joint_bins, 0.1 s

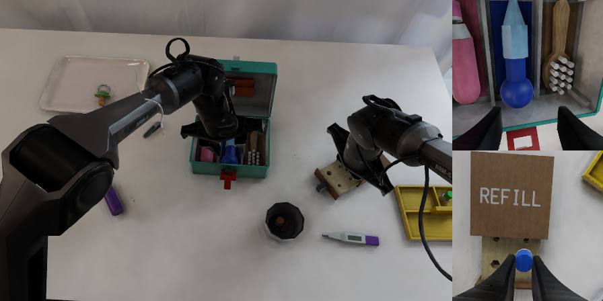R joints 11 101 -61 -16 50 84, 328 -246 76, 14 -20 -97, -84 -54 0, 14. L joints -35 122 -98 -16 64 -25, 363 16 84, -5 -24 -97, -2 -97 24, 46. Camera 6 10 693, 50 2 -87, 5 -100 1

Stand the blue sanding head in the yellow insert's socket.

121 121 128 130 133 117 0 128 128 128 128 128 128 115
